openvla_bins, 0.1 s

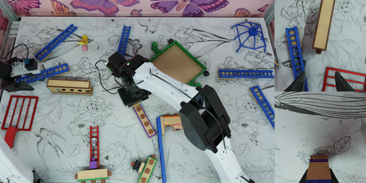R -9 35 894, 0 40 92, 90 -41 18, 31. L -381 -36 860, 50 29 82, 12 91 -40, 54. Camera 866, 0 -40 -92

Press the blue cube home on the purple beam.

127 128 127 128 128 128 0 128 128 128 128 128 128 153
